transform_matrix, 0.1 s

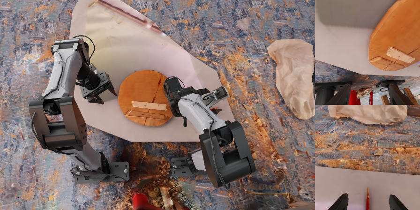R 215 -260 92, 21 -82 -53, -97 -26 1, 55. L 261 137 115, -25 -36 -90, 42 -88 23, 54. Camera -46 -31 913, 31 -1 -95, -7 -100 -1
right matrix: 0.140 -0.967 0.214 0.215 -0.509 -0.256 -0.822 -0.260 0.849 0.006 -0.528 0.092; gripper: 0.055
left matrix: 0.870 0.425 -0.252 0.261 0.324 -0.876 -0.357 0.137 -0.372 0.229 -0.899 0.115; gripper: 0.054

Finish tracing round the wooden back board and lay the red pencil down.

done
